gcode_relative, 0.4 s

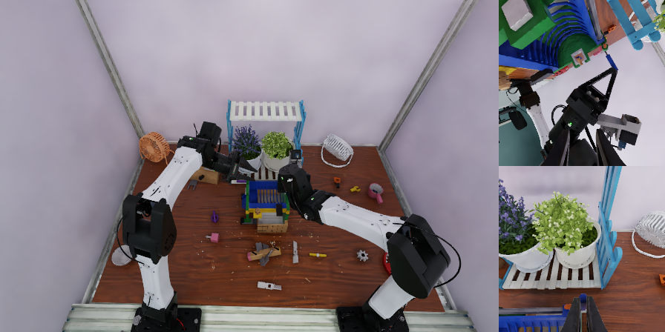R 423 -85 192, 90 -1 -43, -1 -100 0, 7. L 373 47 243, -4 -88 -48, 85 -29 44, 26. Camera -115 58 882, 64 0 -77, 0 -100 0

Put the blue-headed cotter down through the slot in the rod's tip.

T1 G91 G1 X0.5 Y0.4 Z-1.9 A-0.1 B0.2 C-0.1 S0.0
T2 G91 G1 X-0.1 Y0.5 Z0.7 A0.0 B0.0 C0.0 S26.1
